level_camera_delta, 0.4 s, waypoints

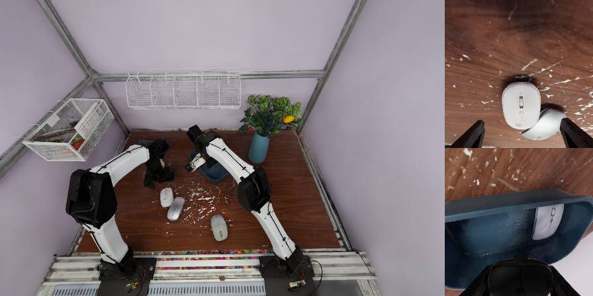R -73 687 487, -1 94 35, -62 -28 73, 56. L -285 728 362, 3 99 -15, 97 1 23, 82. Camera 798, 0 78 63, 100 0 0

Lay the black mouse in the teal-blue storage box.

R495525505500500500480 L500516498500498500501
